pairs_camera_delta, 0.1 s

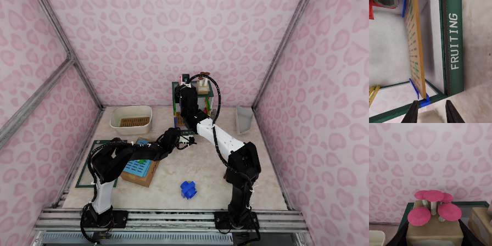R 1 -183 808, -6 -76 65, 100 -4 4, 54. L -38 50 978, 25 -41 88, -4 90 43, 37. Camera 880, 0 -64 -77

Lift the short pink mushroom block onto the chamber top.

R: position x=-3 y=+9 z=+22 rotation rx=-0.3 ry=+0.1 rz=-0.6 grip=-41 | L: position x=+24 y=-11 z=-8 rotation rx=+8.4 ry=-0.9 rz=-4.3 grip=-1
